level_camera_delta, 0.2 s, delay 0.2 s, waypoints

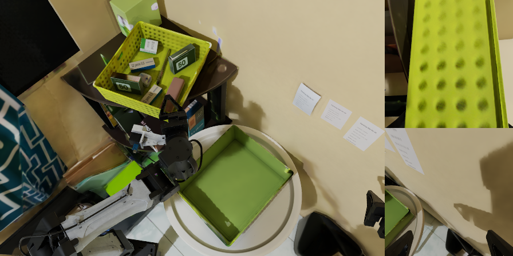R 391 677 134, 13 56 82, 99 1 -16, 95. L -117 654 383, -22 2 97, 9 -100 4, 70. Camera 975, -8 90 44, 100 9 0

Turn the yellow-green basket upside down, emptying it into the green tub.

L493470492508497492483
